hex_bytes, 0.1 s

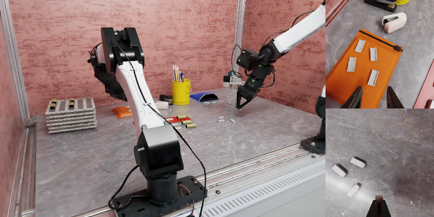R 319 303 921, -33 92 23, 60 1 80, 9. L -147 287 961, 44 73 53, 77 1 -64, 37. Camera 360, 0 32 95, 100 0 0

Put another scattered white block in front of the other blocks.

8037FB7FE800800800F8D8017F67FB800800800980
